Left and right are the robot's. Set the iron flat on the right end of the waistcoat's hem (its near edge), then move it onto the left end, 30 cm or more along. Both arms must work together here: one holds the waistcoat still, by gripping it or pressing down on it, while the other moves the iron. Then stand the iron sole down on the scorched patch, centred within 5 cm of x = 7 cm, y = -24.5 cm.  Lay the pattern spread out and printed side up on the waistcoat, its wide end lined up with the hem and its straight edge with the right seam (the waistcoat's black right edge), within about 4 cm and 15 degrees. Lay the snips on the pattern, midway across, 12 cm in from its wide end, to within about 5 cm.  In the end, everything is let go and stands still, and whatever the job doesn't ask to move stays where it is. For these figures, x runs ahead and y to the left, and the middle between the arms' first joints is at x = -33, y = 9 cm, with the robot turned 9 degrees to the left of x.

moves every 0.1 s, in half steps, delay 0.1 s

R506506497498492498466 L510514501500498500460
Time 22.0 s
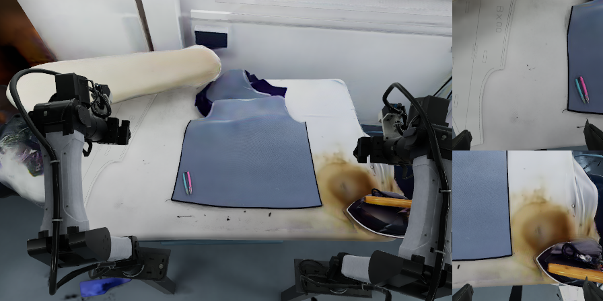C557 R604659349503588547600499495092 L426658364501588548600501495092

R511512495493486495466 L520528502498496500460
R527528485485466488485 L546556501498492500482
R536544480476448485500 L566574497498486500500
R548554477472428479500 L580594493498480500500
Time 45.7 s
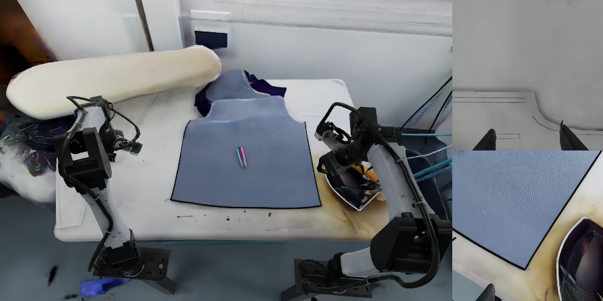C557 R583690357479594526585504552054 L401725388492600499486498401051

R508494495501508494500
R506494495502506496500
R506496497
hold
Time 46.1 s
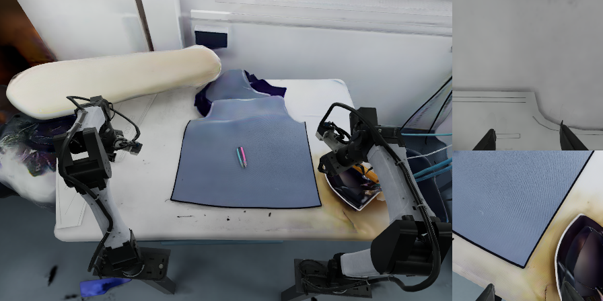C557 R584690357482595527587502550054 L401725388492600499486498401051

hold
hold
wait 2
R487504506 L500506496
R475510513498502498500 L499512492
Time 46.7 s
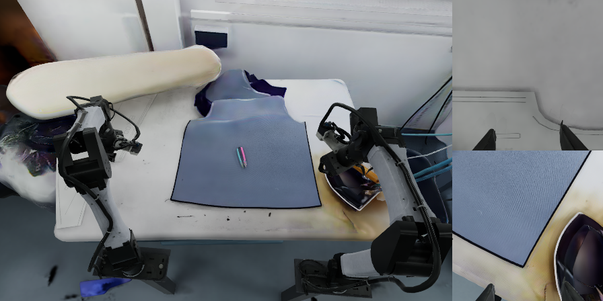C557 R584690357483595527587502549054 L401725388492600499486498401051

R445522532496506498500 L501526488500496500500
R427536550494512497500 L502538478
R407548567492520497500 L505546469494496497500
R398546578494526497500 L505544471494496497500
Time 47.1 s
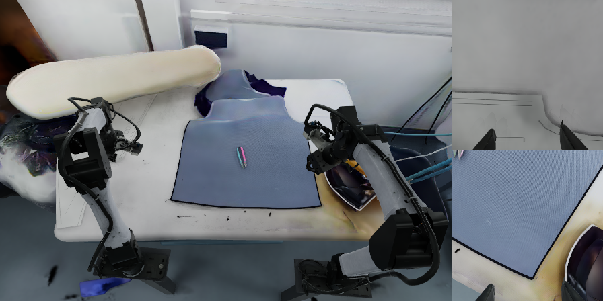C557 R572696361484596524587502550054 L401729389491600502487501401051

R391538586496528496500 L503536475494498499500
R389538589496530496500 L501534476492498499500
R389540591498530496500 L501528476492498497500
R387542591498530496500 L503526475492498497500
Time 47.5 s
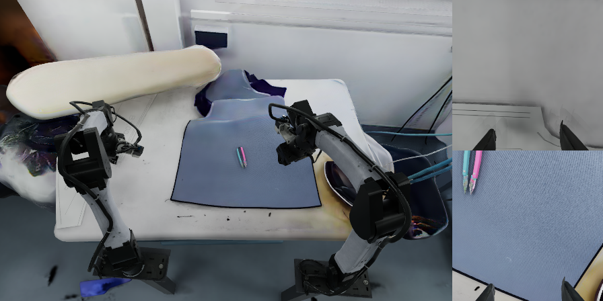C557 R552704373488597520591502542054 L401730389490600503488502401051

R387542591500530496500 L503526475492498497500
R387546587497528494500 L503526475492498497500
R394548580497526494500 L503526475492498497492
R398550578498526496500 L503526475492498497492
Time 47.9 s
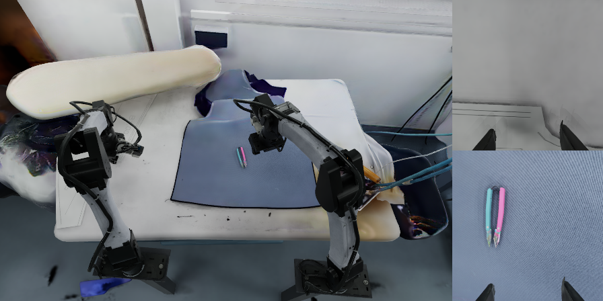C557 R532711386493598518595500532054 L401731388491600502488501401047

R432560558500520498500 L502520480492498499484
R460572541504514500500 L501514488494500499488
R488560521504510498500 L499510494496500498481
R499546512502506498500 L501510494498500498485
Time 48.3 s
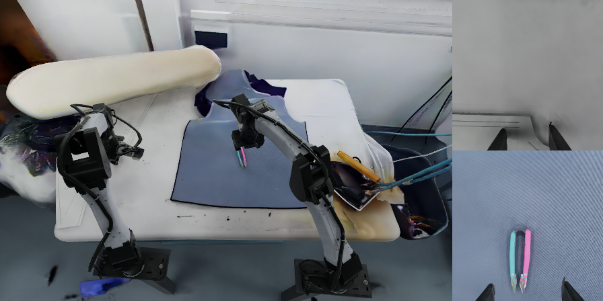C557 R522719394494598519597501525054 L401732386491600501489499401025

R504540502497504494500 L502508496498500498484
R502530502 L502508496498500500490
R500524504 L502506496
R500524504 L502506496
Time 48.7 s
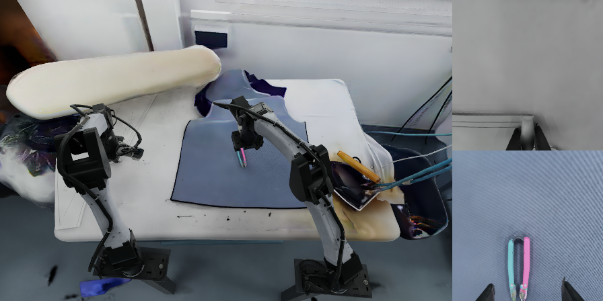C557 R523721393495598519597500523054 L401733386491600500489499401010

R500524504 L502506496
R500524504 L502506496
R498520504 L502506496498500498490
R498510504 L502504498498500498490
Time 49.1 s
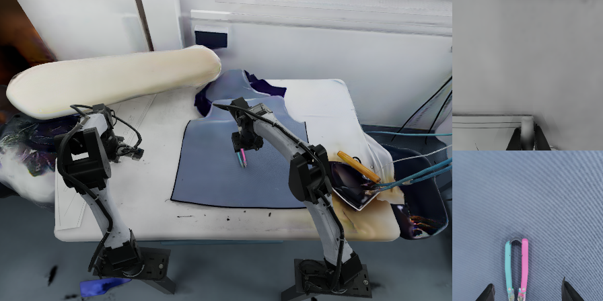C557 R523725393497598517597499523054 L401733386491600500489499401009

R496498504 L502504498498500500492
R497492506 L500504500498500500492
R496492504 L502504500498500500492
R496492504 L502504500
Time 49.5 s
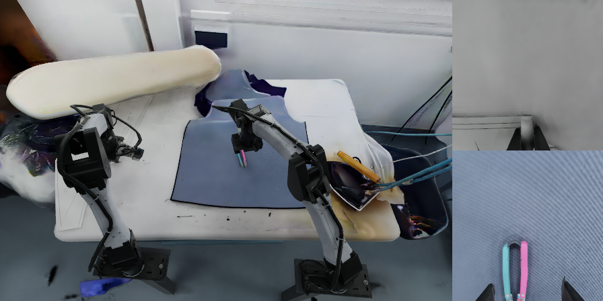C557 R523725393498598517597498523054 L401733386491600500489499401009

R498494504
R498494502
R498496502
hold
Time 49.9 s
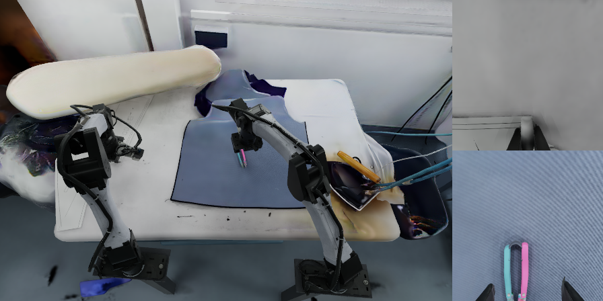C557 R523725394497598518597498523054 L401733386491600500489499401009

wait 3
R496502496
R491502493500502500500
R487504489500504500500
R487506487
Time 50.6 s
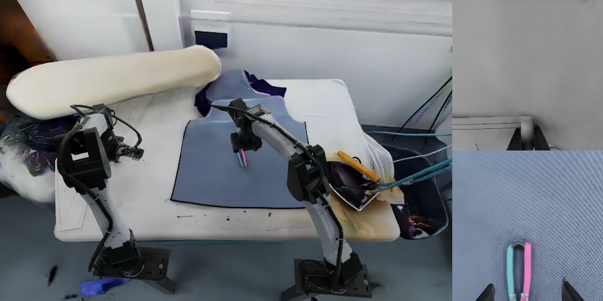C557 R521724393497598519597499523054 L401733386491600500489499401009

R490508485498506500500
R497508488
R505516489
R507522491
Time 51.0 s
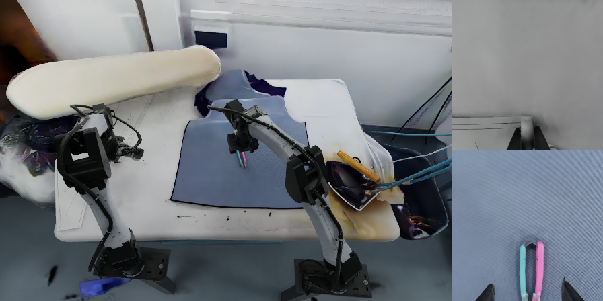C557 R519724393496598520598500521054 L401733386491600500489499401009

R509528489
R511530487496500496500
R510526485496500496500
R510524485496500496500
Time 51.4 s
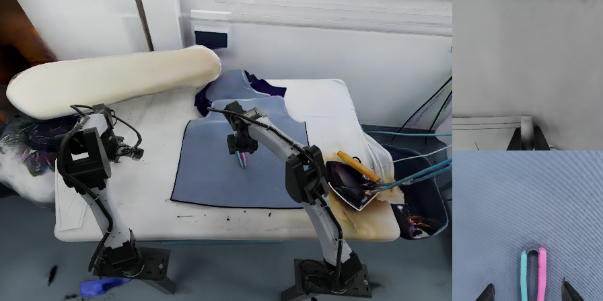C557 R519728393496598520598500520054 L401733386491600500489499401009

R511520487496500496500
R509520487
R509520487
R510522485496500496500
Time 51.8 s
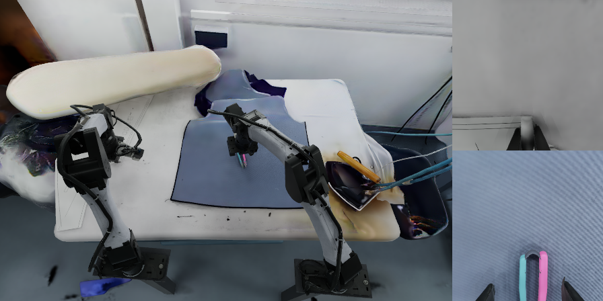C557 R519729393496598520598500520054 L401733386491600500489499401009

R512524483496500496500
R512522483496500496500
R514518480
R500500500500500500500
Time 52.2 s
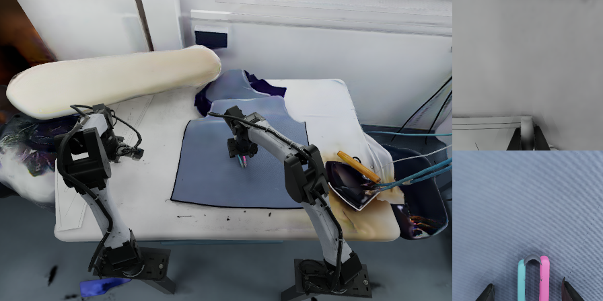C557 R519732393496598521598500520054 L401733386491600500489499401009

hold
hold
R504506496
R503506494
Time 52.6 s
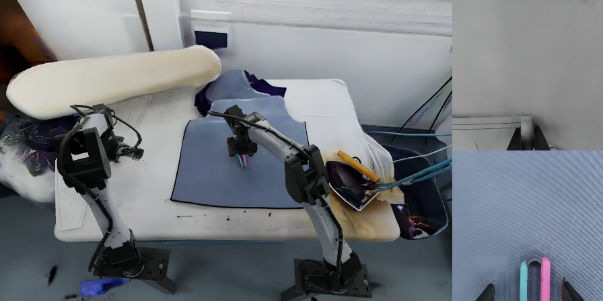C557 R519731394495597522598501520054 L401733386491600500489499401009

R503506494
R502504496498500500460
R502502498500500500460
R502502498500500500468
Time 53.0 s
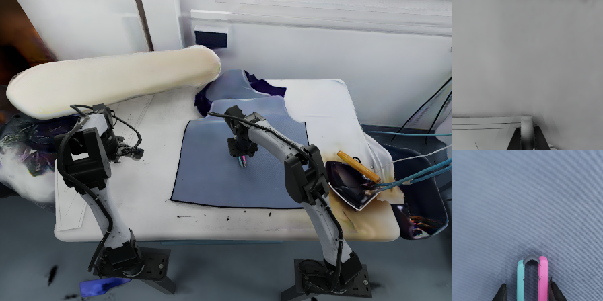C557 R519731393496598521598500520022 L401733386491600500489499401009

R502502498500500500478
R502502498500500500479
R502502498500500500479
hold
R502502496
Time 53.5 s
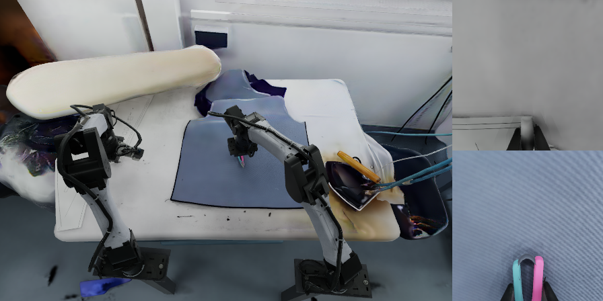C557 R519731393495598521598500520022 L401733386491600500489499401009

R502502496
R502500496
R502500496
hold
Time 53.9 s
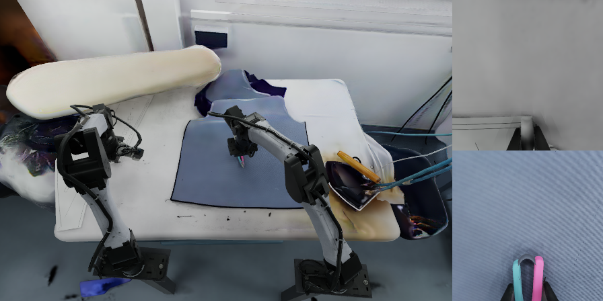C557 R519731393495598521598500520022 L401733386491600500489499401009

hold
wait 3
R502490498 L506498497499498494492
R502478498 L508492495499496490492
R500446500 L517474492498492478492
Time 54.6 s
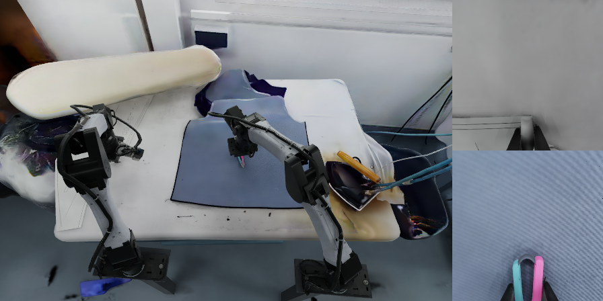C557 R519731393496598521598500520022 L401733386491600500489499401009

R500416502 L525458489498486466492
R520394498509500505490 L542440499505478453492
R541386489515500510490 L554420516512472444492
R580398461511500507490 L586420533521468451492
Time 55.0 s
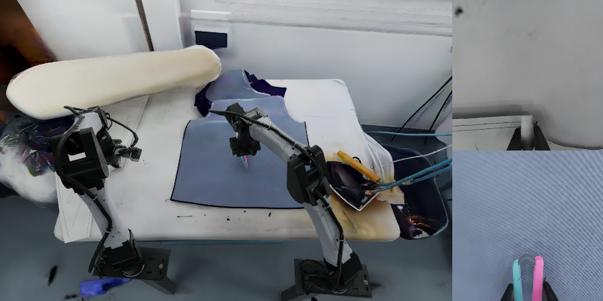C557 R524724386499599515598498520022 L406729378511599489498489401009

R601406453513500509490 L611428544526466461492
R615422447511498507490 L631432540525466467492
R616434439509496507490 L647428536523466469492
R612438437507494507490 L649428534521464470492
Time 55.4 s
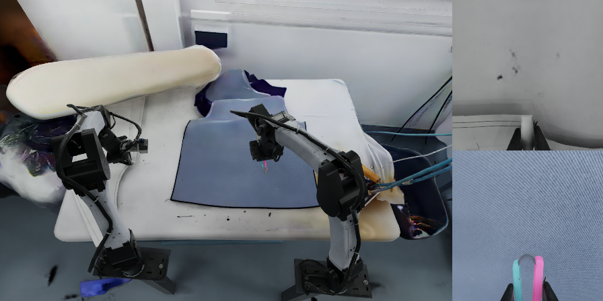C557 R543713374500598518598497518022 L422726381528596497512494401009

R610438438507494507490 L646432528517462468492
R608438440509492507490 L647438518515456470492
R608442436509492507490 L646440512513450472492
R600448437507490507490 L643442498508438477492
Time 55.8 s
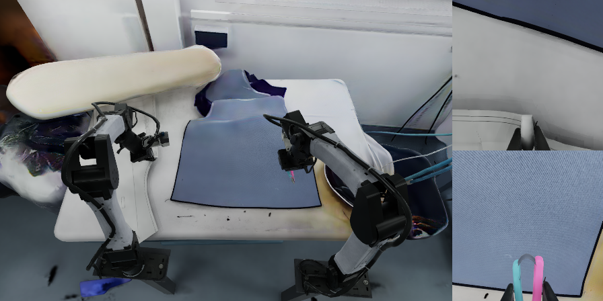C557 R564705362499598519599498516022 L443724384536593509530497405009

R590452442505490506490 L638444491502428480492
R562462461505488506490 L631450486498420482492
R542470475505488506490 L623456488496414486492
R517480492505488506490 L611462500494408487492
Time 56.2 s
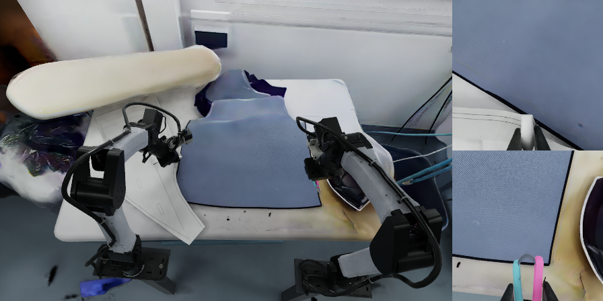C557 R578700352499598519599498517022 L466723381537591520558495418009

R504484500505492506490 L598462511492400485492
R496486504505494506490 L587462525494398483492
R496486504505496506490 L584464535496396480492
R497484506505496506490 L584462553498398478492
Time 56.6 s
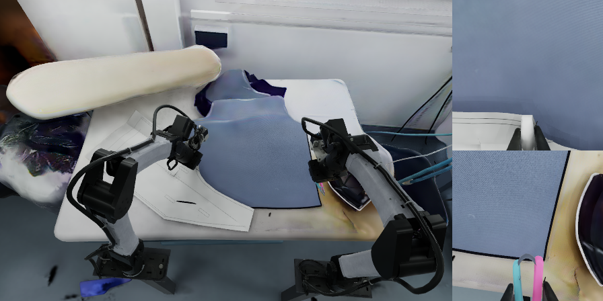C557 R579700351498598519598498519022 L482723379529592527587487452009

R497484506505496506490 L586458569499400476492
R497484506505498506490 L586448583502402468492
R497486506504498504490 L584444587506406459492
R497488506 L580444588505410455492
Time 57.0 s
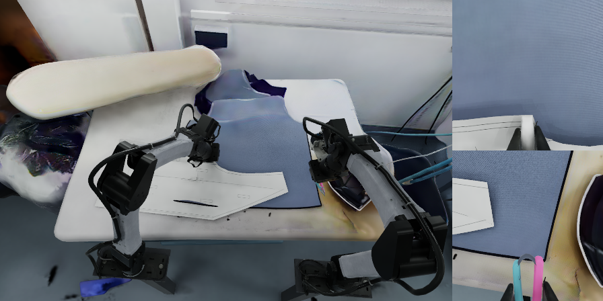C557 R578700351496598519598500520022 L495724388523591535597477497009

R499490508 L581442592505412453492
R499490508 L583440595507416451492
R501492506 L583440593507416451492
R500496504 L579442592519418452492
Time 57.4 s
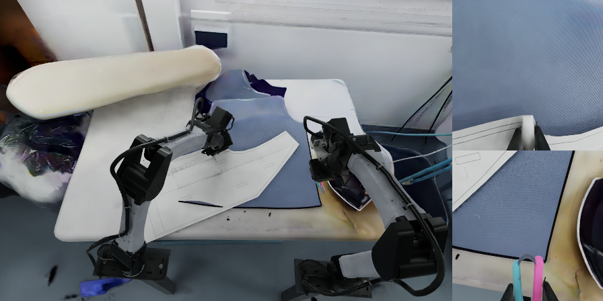C557 R578699352495598521598500521022 L505724401523587543584460537009

L577442592531420452492
L572444591537422456492
L566446589540422457492
L562444592542420459492
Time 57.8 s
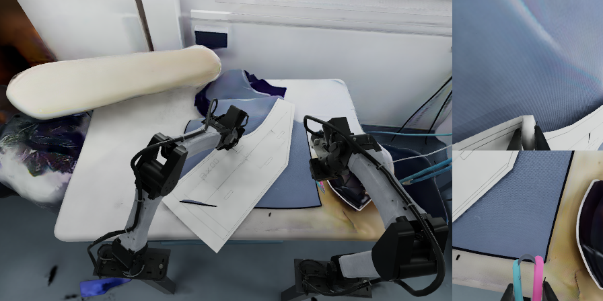C557 R578698352495598521598500521022 L517724413519576562555439557009

L558442592544420459492
L554438587544424461492
L547434581544428461492
L535442565537442470492
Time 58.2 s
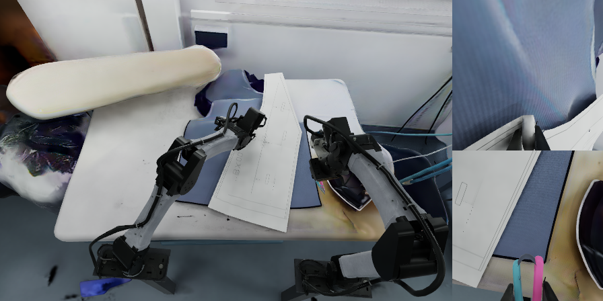C557 R578698352495598521598500521022 L527725427504562578523423560009

L527454547531456474492
L517462528524472483492
L512466517517484490492
L509466509511492495492
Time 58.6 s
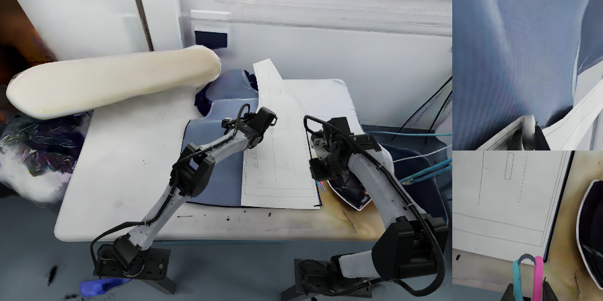C557 R578698352495598521598500521022 L529725432495554584506416554009

L509466507510496495492
L511466505508496497492
L511466505508498497492
L509466505508498497492
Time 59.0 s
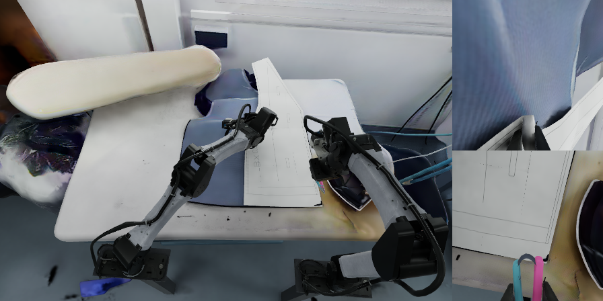C557 R578698352495598521598500521022 L529725433494554584505416554009

L508466503508498497492
L510468503508498497492
L510470503506500497492
L508478499
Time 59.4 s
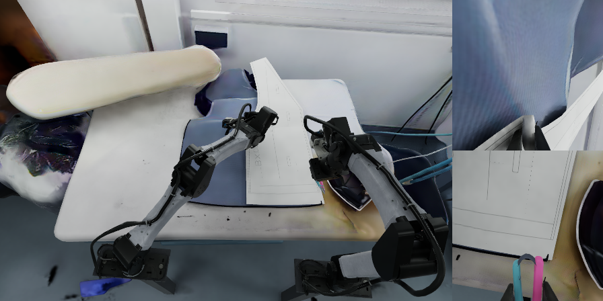C557 R578698352495598521598500521022 L530723433494552585504415552009

L506488497
L502492498
L502492500
L502492500
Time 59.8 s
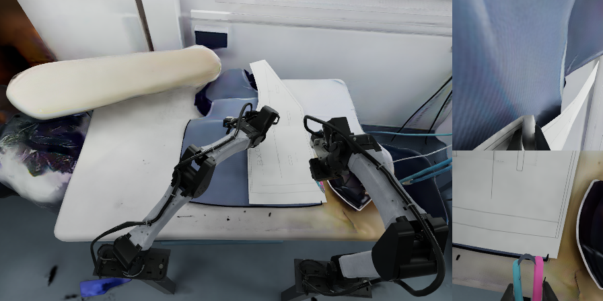C557 R578698352495598521598500521022 L530722433494551586504414552009

L502492500
L502492500
L502492500
L502492500
L502492500
L502492500
L502492500
L500492500
L500492500
L500494500
L500494500
L500494500
L500494500500500500522
L500494500500500500522
L500494500502500500515
